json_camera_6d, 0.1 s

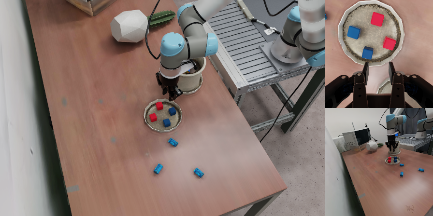R 24 -52 1280, -2 53 85, -62 -67 40, 38. Camera 1153, 0 -54 -84
{"arm": {"position": [0.024, -0.052, 1.280], "rotation": [-0.784, 0.519, -0.342, -0.621, -0.673, 0.402], "gripper": 0.038}}

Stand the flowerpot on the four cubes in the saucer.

{"arm": {"position": [0.060, -0.102, 1.264], "rotation": [-0.656, 0.630, -0.414, -0.753, -0.580, 0.311], "gripper": 0.044}}
